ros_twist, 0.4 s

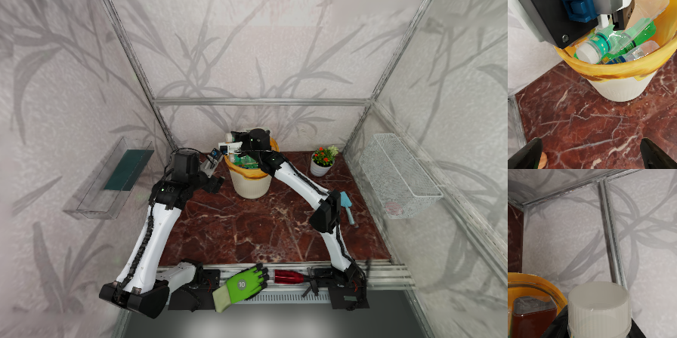R 485 149 372, 74 66 -13, 26 -11 96, 37. L 309 213 342, 74 -27 -62, -51 -82 -25, 82. Camera -122 68 888, 64 -1 -77, -1 -100 1

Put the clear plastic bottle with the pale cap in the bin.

right_twist: {linear: {x: 0.006, y: -0.005, z: -0.001}, angular: {x: -0.01, y: 0.01, z: 0.00}}
right_gripper: {position: 0.074}
left_twist: {linear: {x: 0.000, y: 0.000, z: 0.000}, angular: {x: 0.00, y: 0.00, z: 0.00}}
left_gripper: {position: 0.084}
